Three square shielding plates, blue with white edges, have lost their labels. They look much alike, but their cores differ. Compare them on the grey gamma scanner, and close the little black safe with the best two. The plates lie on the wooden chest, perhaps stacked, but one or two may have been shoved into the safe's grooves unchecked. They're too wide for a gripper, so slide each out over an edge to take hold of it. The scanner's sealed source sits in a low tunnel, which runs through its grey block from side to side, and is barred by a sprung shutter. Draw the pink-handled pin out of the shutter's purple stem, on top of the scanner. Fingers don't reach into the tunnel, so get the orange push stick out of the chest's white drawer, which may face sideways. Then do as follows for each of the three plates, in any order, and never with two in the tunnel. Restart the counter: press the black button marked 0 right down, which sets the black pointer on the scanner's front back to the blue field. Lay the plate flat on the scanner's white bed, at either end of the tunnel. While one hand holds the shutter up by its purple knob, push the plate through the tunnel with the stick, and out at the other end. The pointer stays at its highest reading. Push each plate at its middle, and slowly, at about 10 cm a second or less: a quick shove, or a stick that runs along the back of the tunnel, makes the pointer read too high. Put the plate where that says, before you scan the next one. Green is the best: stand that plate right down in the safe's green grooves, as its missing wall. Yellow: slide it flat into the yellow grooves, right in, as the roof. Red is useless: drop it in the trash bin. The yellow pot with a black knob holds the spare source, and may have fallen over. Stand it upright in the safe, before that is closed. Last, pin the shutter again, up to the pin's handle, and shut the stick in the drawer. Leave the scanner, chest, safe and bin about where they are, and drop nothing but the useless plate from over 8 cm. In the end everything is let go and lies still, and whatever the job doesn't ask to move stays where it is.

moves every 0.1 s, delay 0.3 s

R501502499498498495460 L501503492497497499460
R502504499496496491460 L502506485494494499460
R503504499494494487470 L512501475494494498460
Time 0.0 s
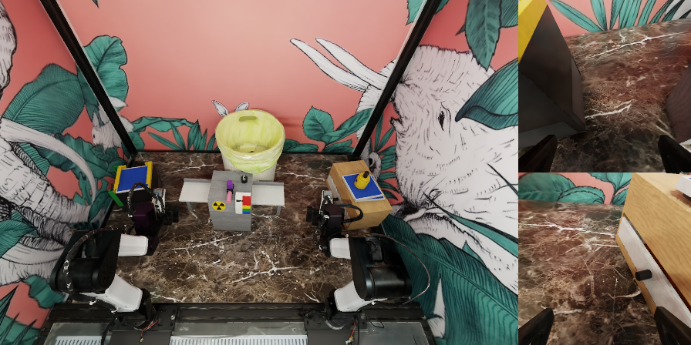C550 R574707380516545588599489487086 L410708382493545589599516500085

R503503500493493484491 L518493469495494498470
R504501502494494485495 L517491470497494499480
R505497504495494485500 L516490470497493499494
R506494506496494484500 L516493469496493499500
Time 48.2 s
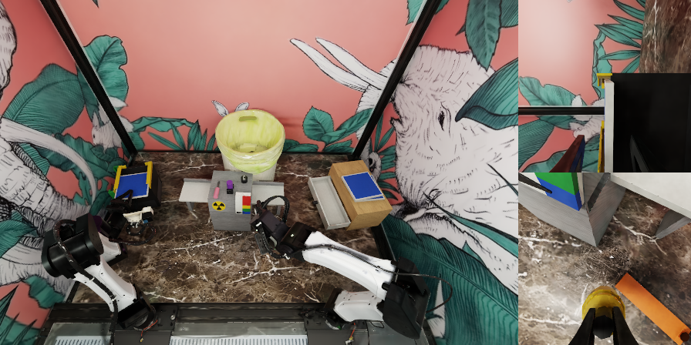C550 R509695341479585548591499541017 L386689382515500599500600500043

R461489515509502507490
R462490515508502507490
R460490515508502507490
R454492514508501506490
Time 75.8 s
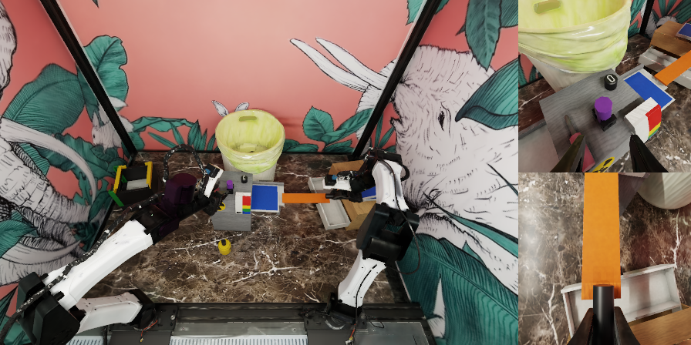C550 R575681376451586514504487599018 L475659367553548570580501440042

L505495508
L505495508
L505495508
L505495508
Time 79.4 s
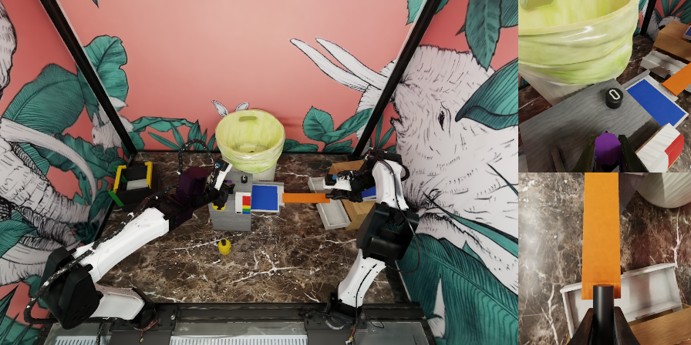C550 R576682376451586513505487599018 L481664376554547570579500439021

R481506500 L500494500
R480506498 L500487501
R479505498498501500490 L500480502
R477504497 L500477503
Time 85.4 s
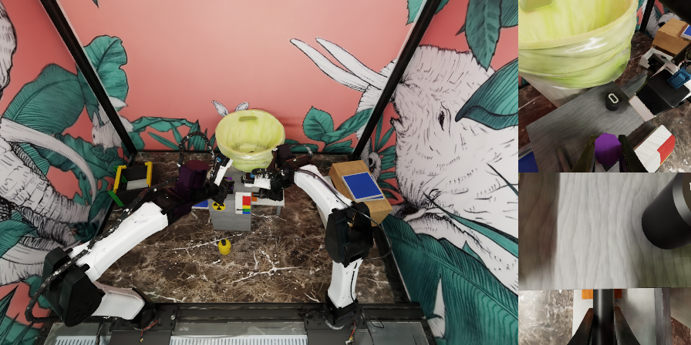C550 R508687380447584511503488599018 L481660376553551568579500438021

R546501485497497498490 L502493502502500498490
R542500482497496498490 L501493502503500498490
R545500482497497498490 L501492502503500498490
R547500481497497498490 L502493502502500498490
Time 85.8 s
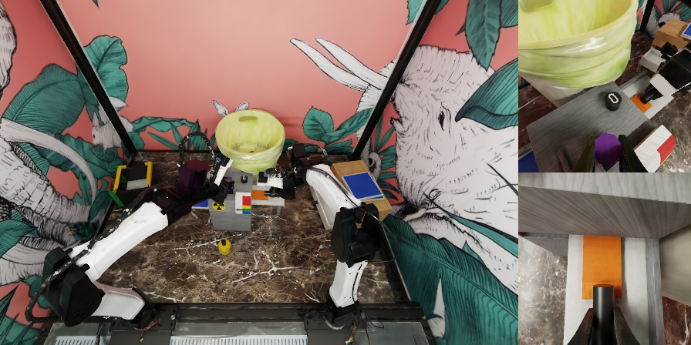C550 R521687381446583513504487599018 L481660376553551568579500438021

R544500480497497498490 L502493502503500498490
R545500478496496498490 L501493502503500498490
R544499476495496498490 L501493502503500498490
R542499475494496498490 L502493502502500498490
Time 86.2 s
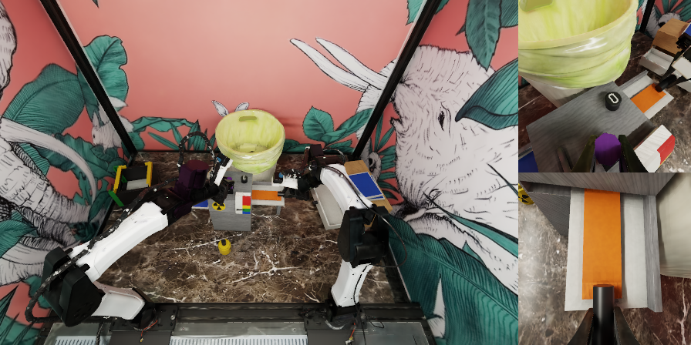C550 R536687380446583513504488599018 L481660376553551568579500438021

R542492479495497498490 L502491503503500497490
R541485485497498498490 L503488504504500497490
R540480490499499498490 L503486505505500496490
R533478480500501501490 L503496503505500497490
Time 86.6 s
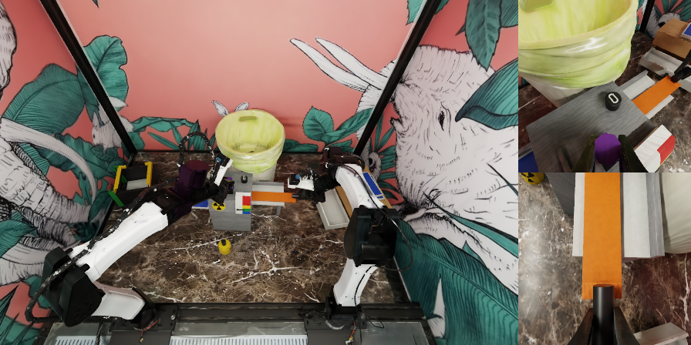C550 R548687378447584511505490599018 L481660376553551568579500438021

R527480466499503503490 L503505502504500497490
R515484465498502504490 L503506502504500497490
R506484457500503504490 L502512501503500498490
R500487452503504505490 L502518499
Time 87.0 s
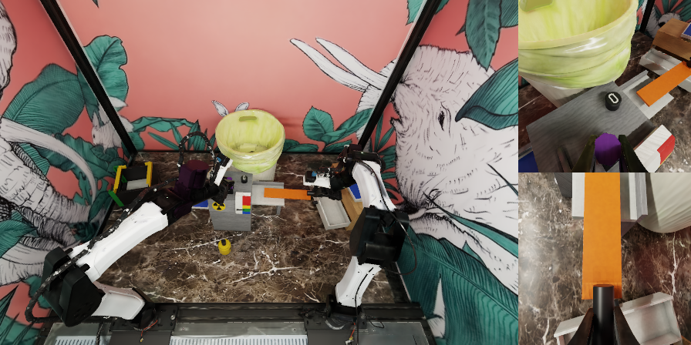C550 R562682376449585515509488599018 L481660376553550568579500438021

R498492455502504505490 L502520499500500500490
R500501462503505504490 L502520499499500500523
R500513469504505503490 L502520499497500501523
R499521471502505503490 L501521499497500502519
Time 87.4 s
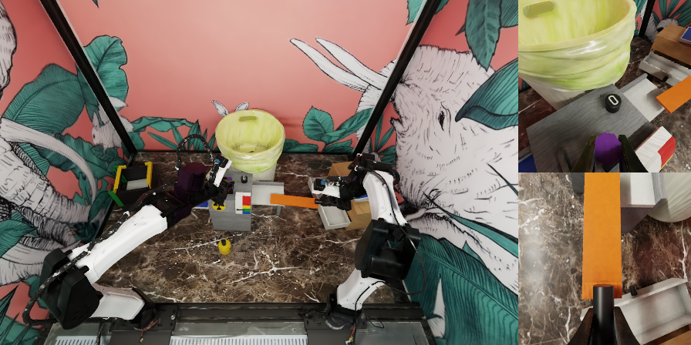C550 R564680363449584519515487598018 L481660376555546570579500438022

R499524474502505502490 L499561494484500512500
R499512486504503501490 L501601496473501520500
R498504492503502501490 L502620497468501524500
R499496498503501502490 L502621496467501524500
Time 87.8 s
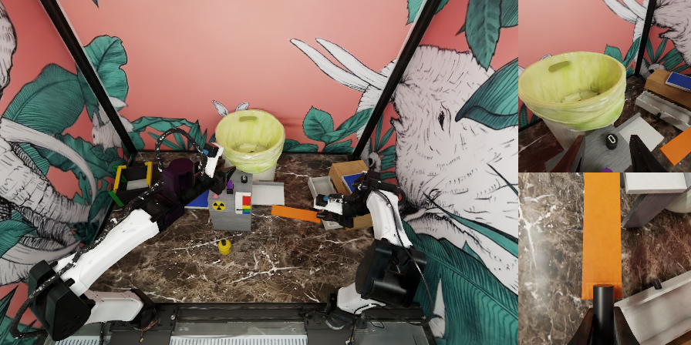C550 R565688354450584522519487597018 L481634376560516579579501439042

R498495497 L502621496467501524500
R497495494 L502621497467501524500
R497496493 L502621497467501524500
R496496493 L501618495468501524500
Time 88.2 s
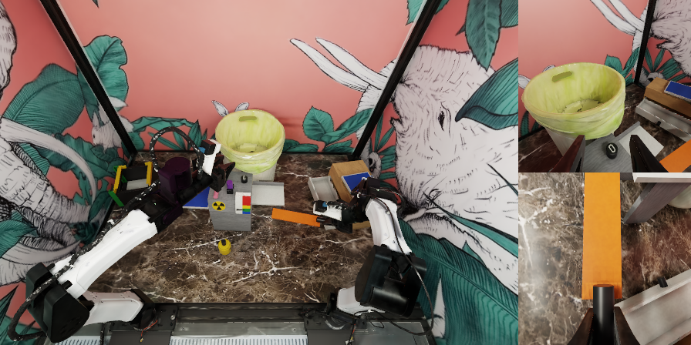C550 R565689355450583524520484597018 L481634377560515579579501439042

R496498494 L498607493470501522500
R497499495 L496584490475501518500
R498513489498502500490 L493561488480501515500
R500526483499503499490 L492545486484501512500
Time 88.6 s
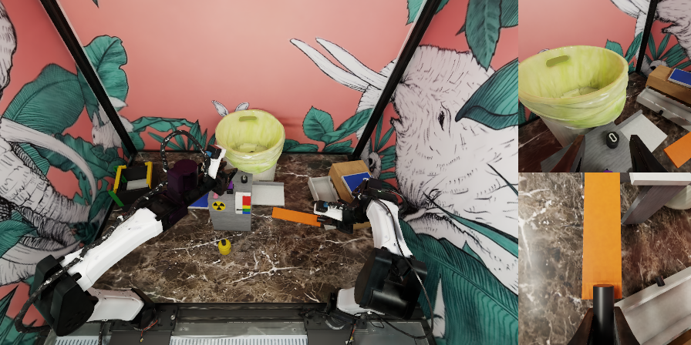C550 R565688354449582526521483596018 L483652378557533575580500439042

R501524485499503498490 L493534487487501510500
R504525489501504497490 L487526480488501510500
R505527492503504496490 L481520472488501510500
R505536485501505496490 L476513465489501511500
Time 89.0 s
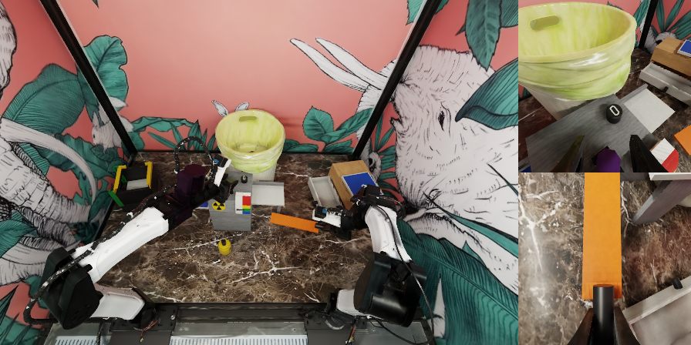C550 R563694347448582523523488597018 L482659377555541572579500439042

R506527492502504496490 L479509468491501509500
R507525496502503496490 L481513462490504511500
R507526498502502495490 L483523454487506514500
R505530494500502496490 L483529447485508517500
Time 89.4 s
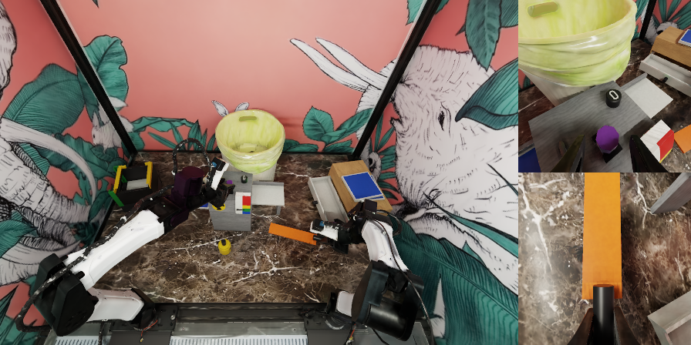C550 R562704340448582523527490596018 L478658372554545571580500439042

R505529497500502496490 L484530442485510518500
R507527502501502496490 L485531441485512518500
R508525506501501496490 L486534445485512518500
R508525505500501496490 L486543448484513519500
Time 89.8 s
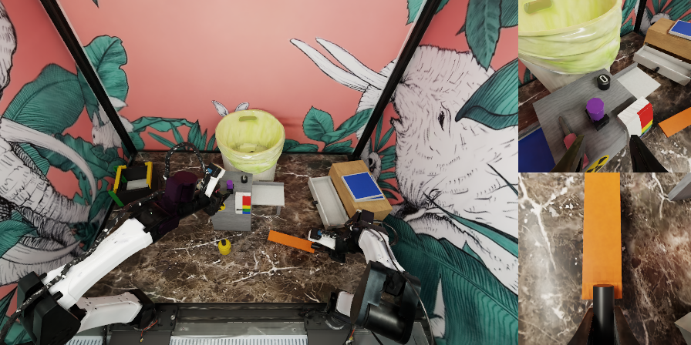C550 R562712337449582524529490595018 L476658360556552565575503434042

R507524504500501496490 L486550450484515520500
R506518504500501496490 L486546459485513517500
R507512504500501496490 L485549467485512517500
R507507505500500496490 L485551473485512516500
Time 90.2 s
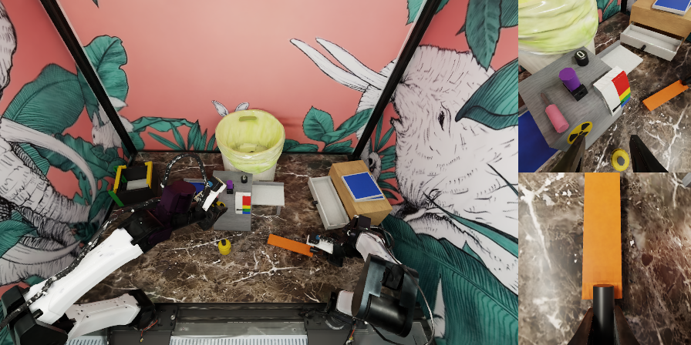C550 R562719336449583524529491595018 L475665349555562555567507426042

R506506503500500496490 L485555475485511516500
R505506502499500497490 L483560478483510516500
R505506501499500497490 L483558480483508515500
R504505501499500497490 L484552482484507513500
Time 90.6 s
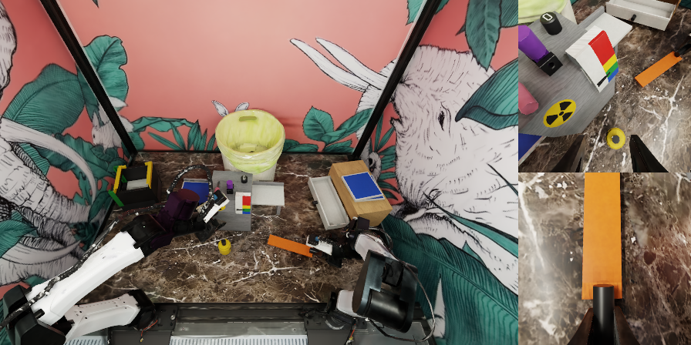C550 R562720337449583525529489595018 L474676345553572545559508419042

R503503500 L486544482486506512500
R502501500 L488532483488505509500
L491526485490505507500
L492523486491504506500
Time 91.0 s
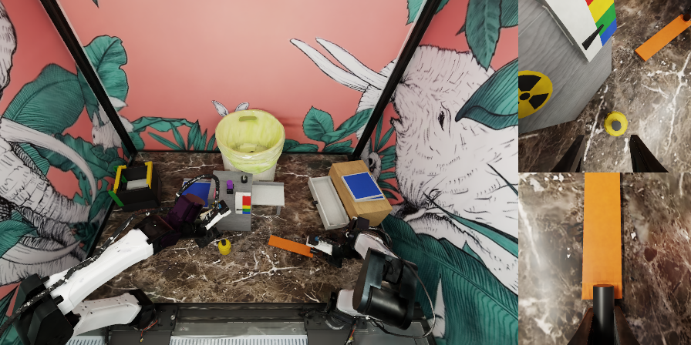C550 R563721338451584524529489595018 L471688344548580537555506417042

L493524485491504506500
L493524485490503506500
L493522485490503506500
L493521485490503506500
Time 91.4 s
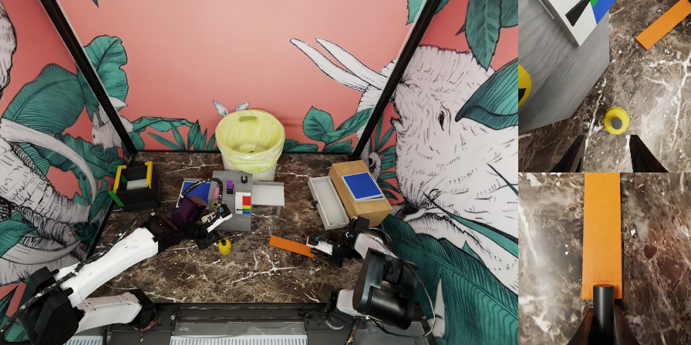C550 R563721338452584524529489595018 L471693344546582534553505415042

L493521485491503506500
L492521484491503506500
L492518484491503505500
L492515484491502505500
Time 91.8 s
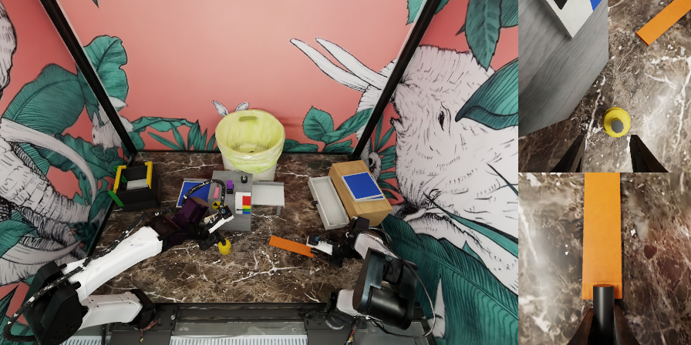C550 R563721338452584524529489595018 L472695344546583533552505415042

L492513483491502505500
L491513483491502505500
L491513483491502505500
L491513483491502505500
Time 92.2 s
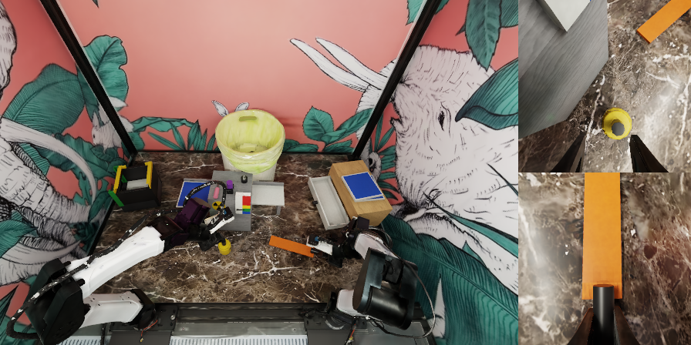C550 R563721338452584524529489595018 L472697344546583533552505415042

L491513483491502505500
L491512485492502505500
L492509487494501504500
L493506491495500504500
L495504495497500502500
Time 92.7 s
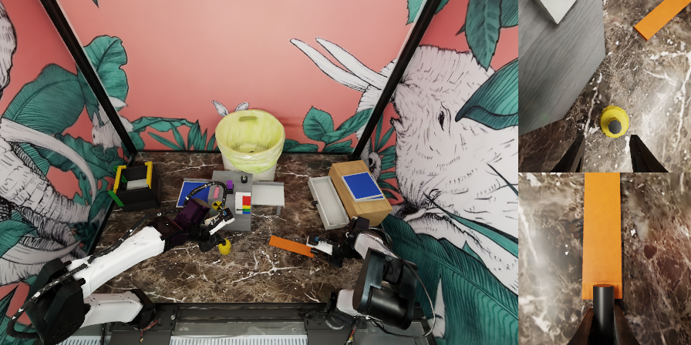C550 R563721338452584524529489595018 L471699342545585528550502414042

L498501498
hold
L500498502
L500498502
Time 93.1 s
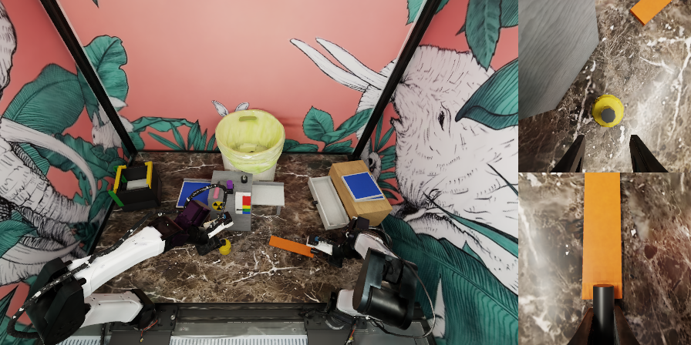C550 R563721337452584524529490595018 L470700340542587524550500413042

L500498502
L501498501
L501498501
L501498501
L501498501
L501498501
L501498501
L501498501
L501498501
hold
R500500501500500500519 L504501503
R500500501500500500519 L507504505502500499500
R499500499499500501517 L512512507
R499500497 L514521507
R497497491496499502500 L513528505
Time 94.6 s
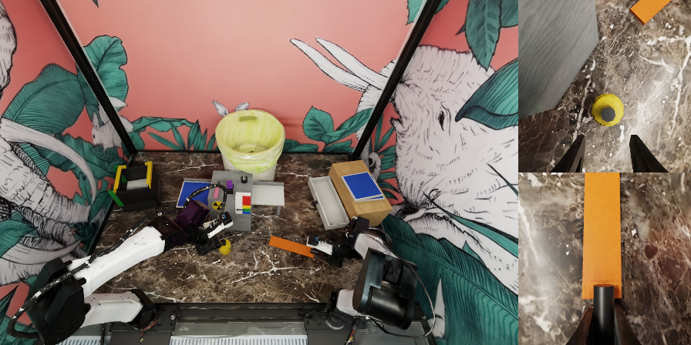C550 R563721337452584524529490595035 L470700340543587525550500413042

R496495485494498502500 L511530504499499501500
R502481489495500502500 L508519505
R510468496498503501500 L505511505
R511470502500504500500 L503505503
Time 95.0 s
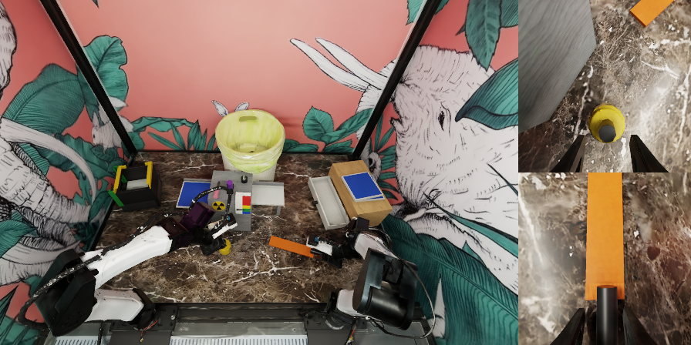C550 R562720335450584521529494596036 L474707342543587524549500413042

R512469507498508502500 L501504501
R511470508495512504500 L500506500
R514467516493518505500 L499506499
R514466522492522506500 L499506499
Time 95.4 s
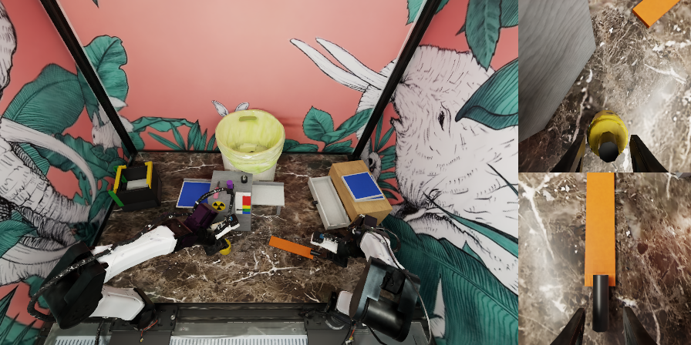C550 R565712336451584524533493594036 L475708343544586525549500413042

R512468523490525508500 L498505499
R513470523489527509500 L499503500
R514471524488528509500
R514471525489528509500
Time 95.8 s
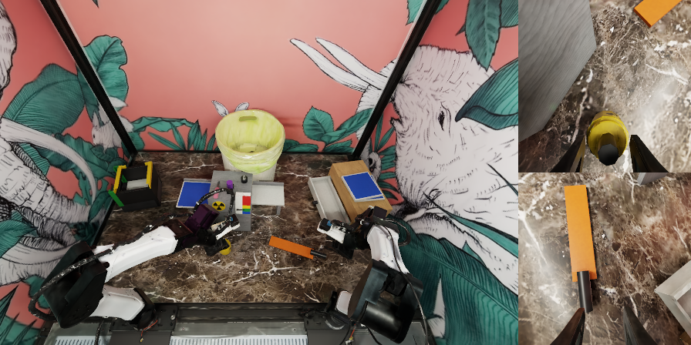C550 R570700343453583530552499585036 L475709343543587525550500413042

R515471525489528509464
R515471525489528509464
R515471526489528509485
R515471526489528509500
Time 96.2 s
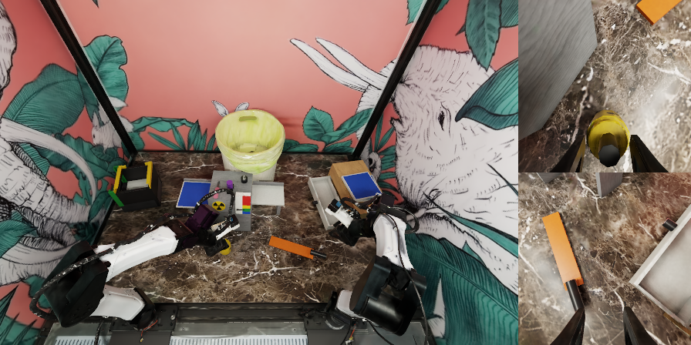C550 R574692350455582534569508571016 L475709343543587525550500414042

R515472526490528509500
R516473526489528508500
R517474527490528507500
R518474528490528506500
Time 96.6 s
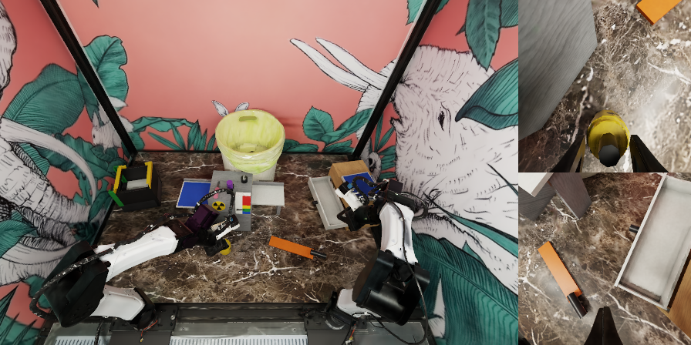C550 R578682357457581539584520550000 L475709343543587525550500414042

R518478528490528506500
R519481529490528506500
R519487529490528505500
R519490530490528505500
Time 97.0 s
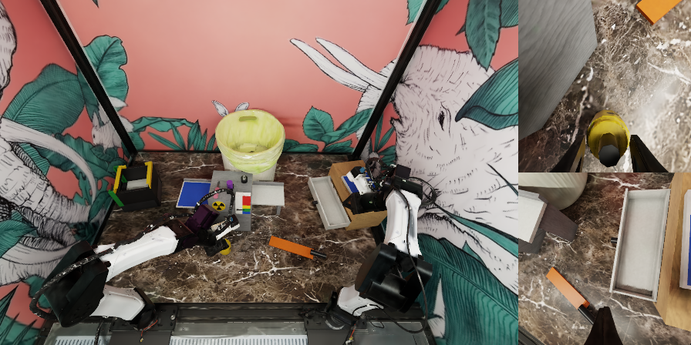C550 R582673365461581543592531525000 L475709343543587525550500414042

R520494530491528505500
R521496531492529504500
R521501531492529504500
R521503532492528503500
